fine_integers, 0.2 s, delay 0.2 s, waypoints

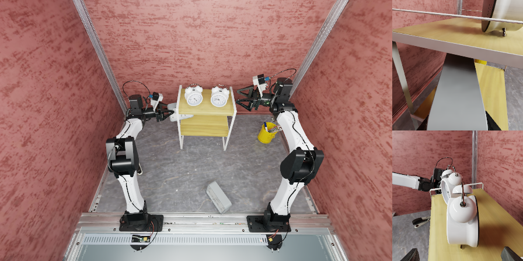R 464 -148 410, 21 98 -5, 98 -21 -5, 76. L 509 193 274, 31 -95 -7, -95 -32 7, 42. Camera -138 66 881, 64 -2 -77, 0 -100 2
46389,-14805,40994,-14226,-10952,-12975,7598,50921,19266,27413,15275,-10221,13450,4201

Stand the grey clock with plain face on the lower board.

46193,-14794,41779,-14252,-11101,-13322,7646,54121,14856,25424,15185,-10383,12839,0
